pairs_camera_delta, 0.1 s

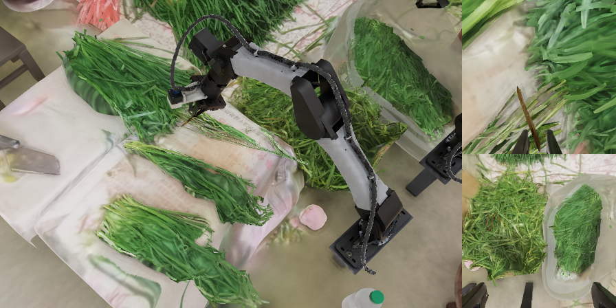R 465 -366 898, -28 9 96, 76 -58 28, 93. L -99 -116 1061, -50 52 69, -44 -84 31, 18. Camera 941, 0 -46 -89

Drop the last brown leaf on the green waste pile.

R: position x=+0 y=+0 z=+0 | L: position x=-4 y=+16 z=+9 rotation rx=-2.4 ry=+0.0 rz=-1.0 grip=+1
